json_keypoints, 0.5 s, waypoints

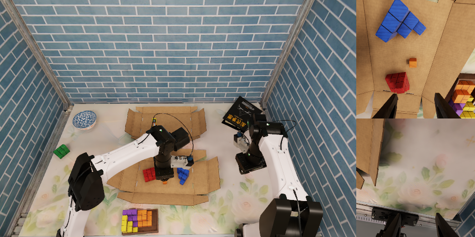R 230 -328 171, 0 0 -100, 30 -95 0, 44. L 247 -12 109, -1 3 -100, -99 -15 1, 50. Camera -119 -62 895, 64 -1 -77, -1 -100 0
{"right": {"points": [230.7, -327.4, 290.7, 220.4, -297.3, 170.6, 240.0, -358.7, 170.8]}, "left": {"points": [248.0, -15.3, 228.7, 211.8, -17.6, 109.0, 281.3, -6.8, 108.4]}}

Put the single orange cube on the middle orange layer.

{"right": {"points": [232.0, -326.8, 288.7, 219.9, -296.3, 169.0, 240.6, -355.7, 168.4]}, "left": {"points": [254.5, -18.7, 224.7, 219.5, -24.1, 104.7, 289.5, -12.4, 104.7]}}
